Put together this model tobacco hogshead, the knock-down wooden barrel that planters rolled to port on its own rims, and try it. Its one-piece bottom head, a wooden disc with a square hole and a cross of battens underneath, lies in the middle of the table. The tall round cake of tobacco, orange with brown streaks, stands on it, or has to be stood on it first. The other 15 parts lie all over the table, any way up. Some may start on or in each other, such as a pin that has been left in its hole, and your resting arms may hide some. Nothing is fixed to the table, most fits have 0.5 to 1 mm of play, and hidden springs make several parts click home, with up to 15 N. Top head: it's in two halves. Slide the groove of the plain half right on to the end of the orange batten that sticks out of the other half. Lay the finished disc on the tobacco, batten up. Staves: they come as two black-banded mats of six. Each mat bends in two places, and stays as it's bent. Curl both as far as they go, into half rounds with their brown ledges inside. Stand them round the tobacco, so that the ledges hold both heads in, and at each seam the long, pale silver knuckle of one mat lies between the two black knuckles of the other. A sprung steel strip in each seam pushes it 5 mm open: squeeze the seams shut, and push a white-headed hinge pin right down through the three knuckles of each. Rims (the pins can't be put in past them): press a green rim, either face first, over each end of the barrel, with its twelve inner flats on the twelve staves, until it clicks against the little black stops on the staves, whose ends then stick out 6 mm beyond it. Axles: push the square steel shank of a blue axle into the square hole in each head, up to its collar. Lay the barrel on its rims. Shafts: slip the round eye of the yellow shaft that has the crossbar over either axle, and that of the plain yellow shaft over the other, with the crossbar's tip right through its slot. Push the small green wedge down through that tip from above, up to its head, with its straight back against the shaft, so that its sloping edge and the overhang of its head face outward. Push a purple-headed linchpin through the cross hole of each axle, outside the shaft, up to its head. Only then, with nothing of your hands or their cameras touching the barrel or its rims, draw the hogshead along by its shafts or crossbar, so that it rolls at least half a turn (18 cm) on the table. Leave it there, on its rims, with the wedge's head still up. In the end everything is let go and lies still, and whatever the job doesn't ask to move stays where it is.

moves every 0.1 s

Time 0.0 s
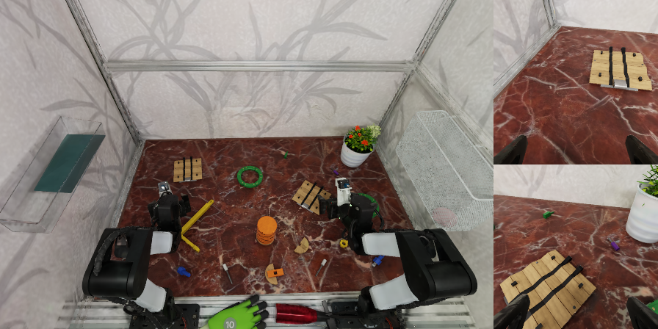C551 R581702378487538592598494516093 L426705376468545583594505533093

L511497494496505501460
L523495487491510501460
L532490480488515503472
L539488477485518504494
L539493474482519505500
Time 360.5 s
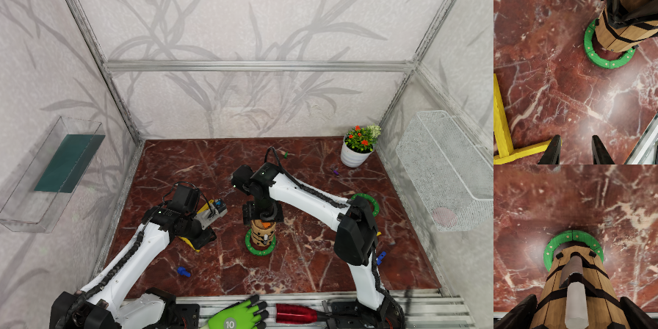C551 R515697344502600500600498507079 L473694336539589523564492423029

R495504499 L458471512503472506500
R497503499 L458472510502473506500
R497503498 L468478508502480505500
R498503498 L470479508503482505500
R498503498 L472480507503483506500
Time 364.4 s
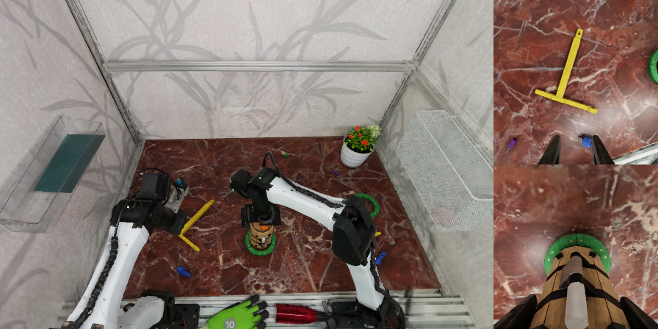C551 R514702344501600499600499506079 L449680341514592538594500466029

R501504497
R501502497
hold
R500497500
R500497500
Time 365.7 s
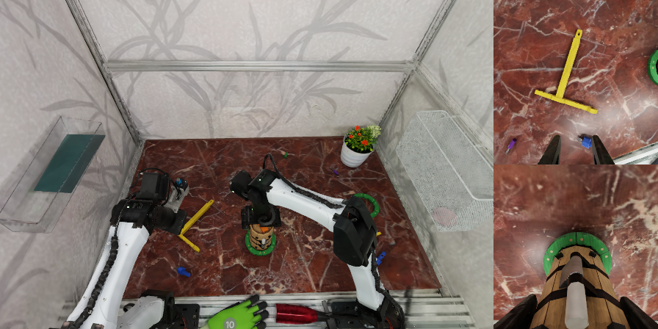C551 R514703343501600499600499506079 L449680341514592538594500466029

hold
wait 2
R501503500500500499508
R500505500
R500506500
R500508501
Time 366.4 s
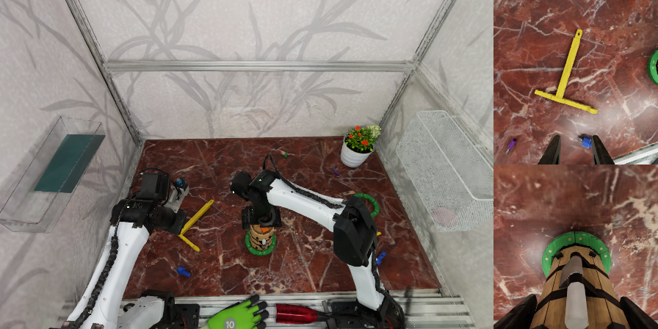C551 R514703343502600499600498506079 L449680341514592538594500466029

R501511500500500499500
R503513500499500497500
R505516499499500496500
R508520498498499494500
R510524497497499492500
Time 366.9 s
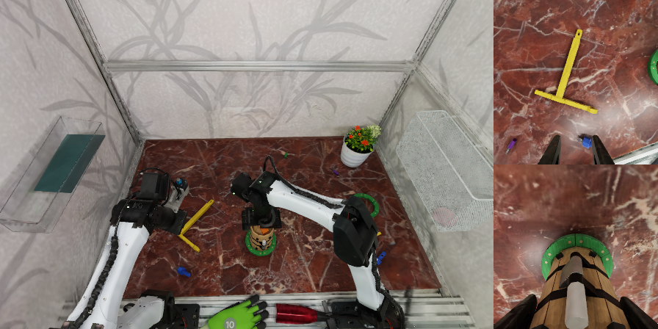C551 R514705343501600499600499506079 L449680341514592538594500466029

R513525496497499491500
R514528496496499490500
R516532495496499488500
R518536494495499487500
R520540494495499486500
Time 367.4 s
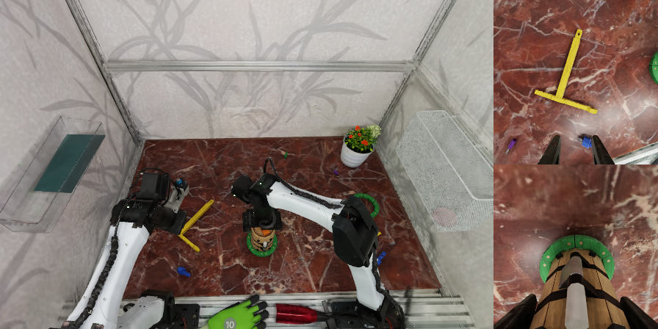C551 R515707342502600499600498506079 L449680341514592538594500466029

R520539494495499485500
R522543494494499484500
R522542494494499484500
R521542494494499484500
R516543495494499487500
R511544495494499490500
R506546496494499492500
R501547496493500494500
R497549496493500496500
R492550497493500499500
R493550498493500498500
R493550498493500498500
R493550498494500498500
R493550498494500498500
R494541499495500499500
R494533500496500499500
R495524501497500499500
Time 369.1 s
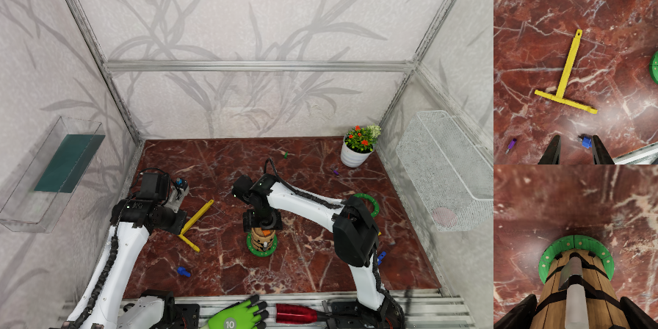C551 R515707342502600499600498505079 L449680341514592538594500466029

R495516502498499499500
R496508503500499500500
R496500504
R496501504
R496501504
R495501504
R495502504
R495501504
R495502505
R496502504
R498505502
R501507500
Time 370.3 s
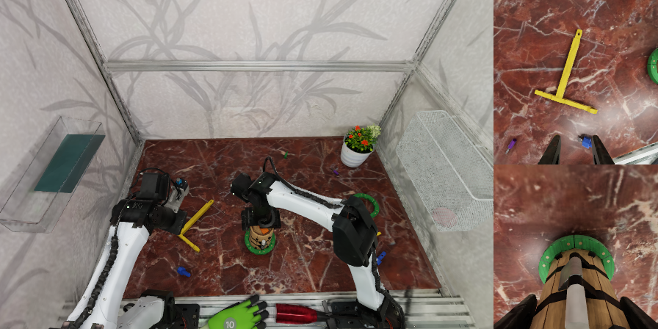C551 R514706344501600500600499505079 L449680341514592538594500466029

R501505500
R501502500
hold
hold
R500501500501500500515
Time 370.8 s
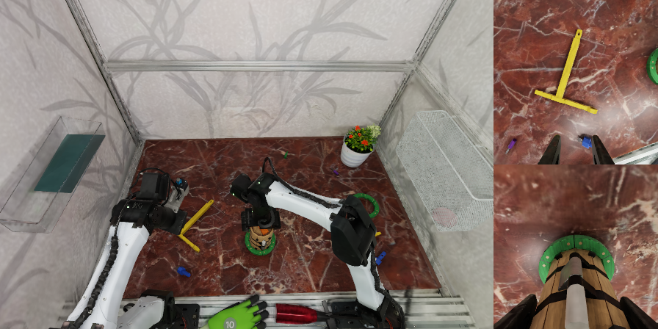C551 R514707343501600499600499506082 L449680341514592538594500466029

R500501500501500500515
R501501500500501500509
hold
hold
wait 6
R501492499
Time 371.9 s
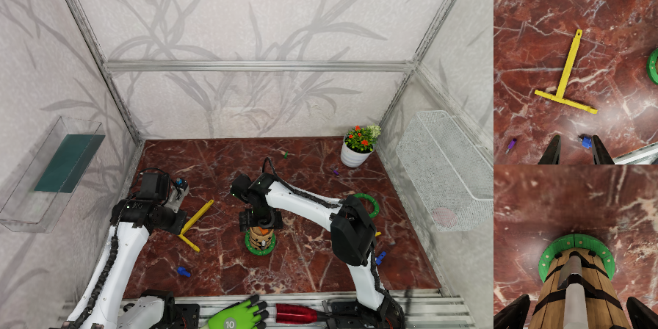C551 R514707343501600499600499506093 L449680341514592538594500466029

R501483499
R500467500
R499453501
R500445500
R504446496
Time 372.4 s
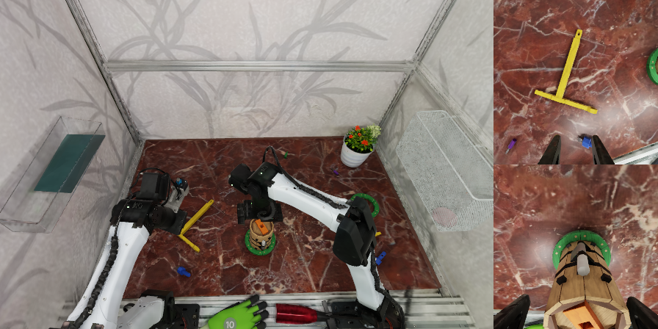C551 R512693345498600502600502506093 L449680341514592538594500466029

R522463498498498497500
R537480501497497495500
R537494501497496495500
R540491506499495497500
R540487508501492500500
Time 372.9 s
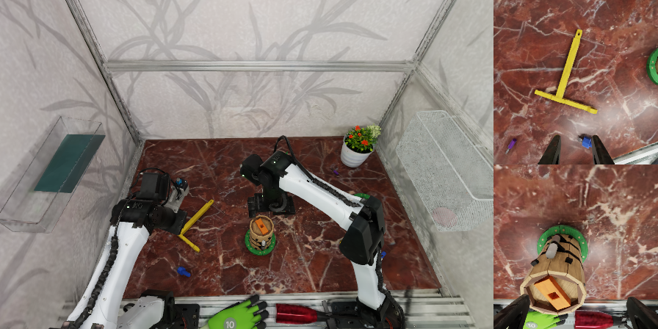C551 R522688346502600498600498507093 L449680341514592538594500466029

R544486510502491501500
R533488509502492501500
R531490510503491501500
R533494510502490501500
R541495511502489500500
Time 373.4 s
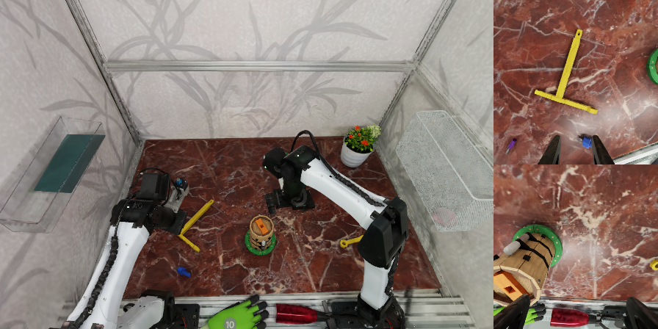C551 R537685348501600497599499514093 L449680341514592538594500466029

R532493511502492500500
R531493511503491501500
R533495511503490500500
R541497511502489500500
R533495511503492500500
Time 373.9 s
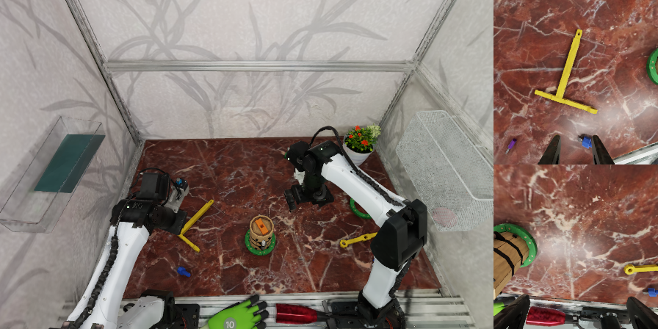C551 R552685353501600497598500519093 L449680341514592538594500466029

R532495510503490500494
R534496510503489500494
R541497511502488500488
R533496510503491500488
R532496510503490500488
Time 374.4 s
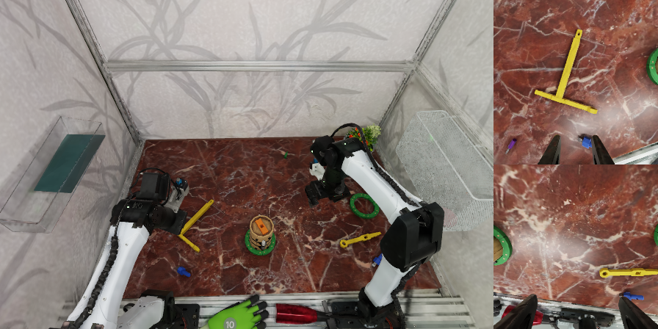C551 R565685356500600498597501526076 L449680341514592538594500466029

R533496510503489500488
R540496512502489500488
R532496509502491499488
R531498508502490499488
R533500509502489499488
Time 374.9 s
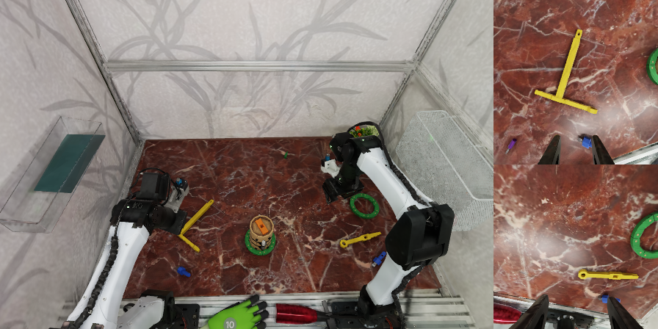C551 R578685360500600499594501533053 L449680341514592538594500466029

R541502512502489500489
R532502509502491500494
R529508509501490499500
R529515509500489499500
R536520511500488499500
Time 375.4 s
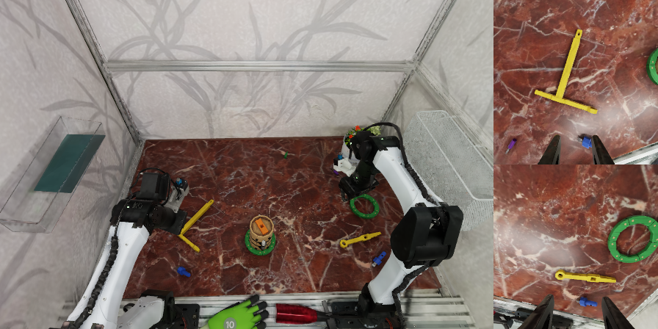C551 R591686363499600501592500540045 L449680341514592538594500466029

R530518510500491499500
R526523511500490499500
R525528511500490499500
R528532512500490500500
R525527510500492500500
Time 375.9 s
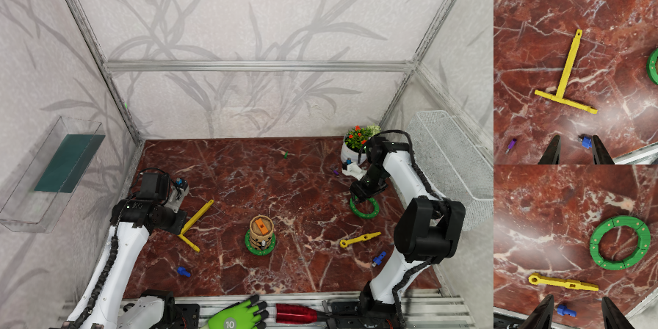C551 R602695365499600500589500546045 L449680341514592538594500466029

R517525510500492500500
R510523509501492500500
R508524507500493500500
R509523505500495500500
R508519505500496500500
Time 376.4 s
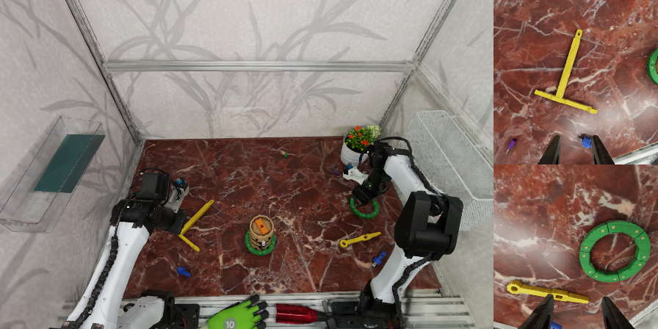C551 R606702367499600501586500551045 L449680341514592538594500466029

R507516505500496500500
R506515504500497500500
R506515503499497500500
R506515502498497500500
R506515502498497500500
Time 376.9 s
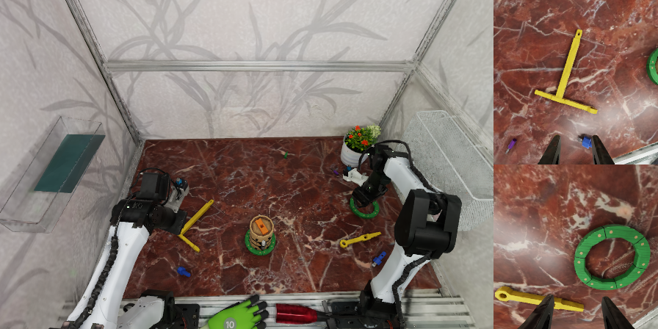C551 R608706368500600502585499553045 L449680341514592538594500466029

R505512501
R504509500
R503507500
R503507499
R503507499
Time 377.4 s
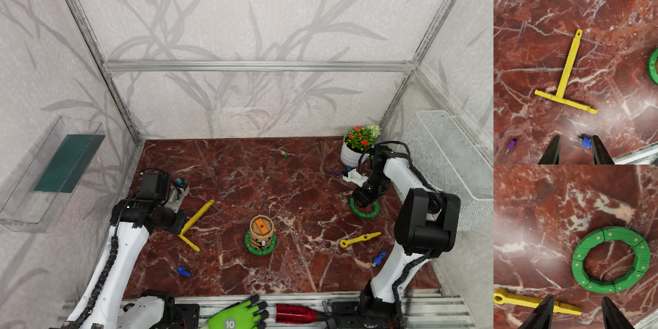C551 R608707369500600502584499554045 L449680341514592538594500466029

R503507498
R502506498
R501504499
hold
hold
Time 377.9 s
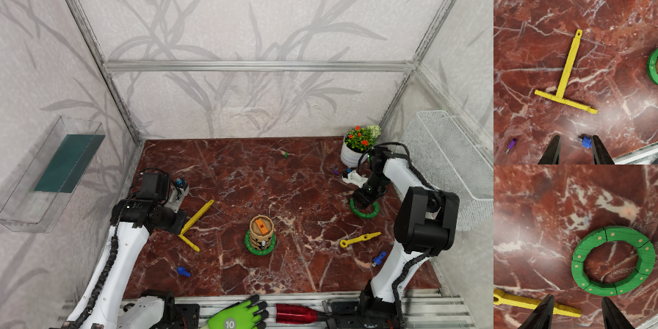C551 R609709368499600501583500555045 L449680341514592538594500466029

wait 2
R499509501
R498517501
R497523501500499501500
R497521503
R497513505
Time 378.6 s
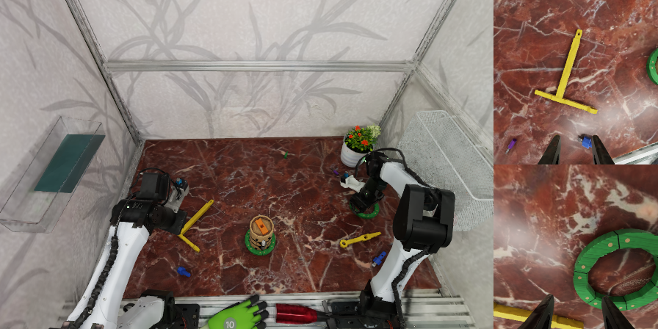C551 R608715367499600499583502555045 L449680341514592538594500466029

R498509506
R497508505
R497509503
R497510502
R497509502
